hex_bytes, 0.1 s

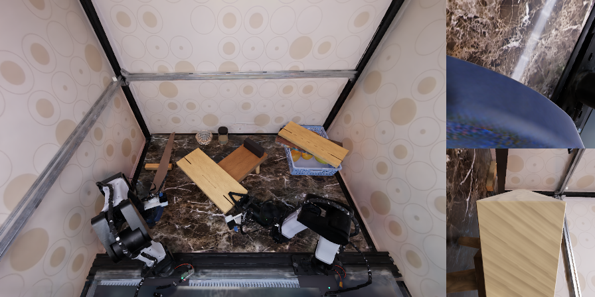R 32 752 364, -79 0 62, -1 -100 0, 19. L -306 789 271, 36 91 -20, 40 -34 -85, 28. Camera 891, -1 76 65, 100 1 0

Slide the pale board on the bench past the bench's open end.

800800800807800808FFF8748238007D68887B0FFF
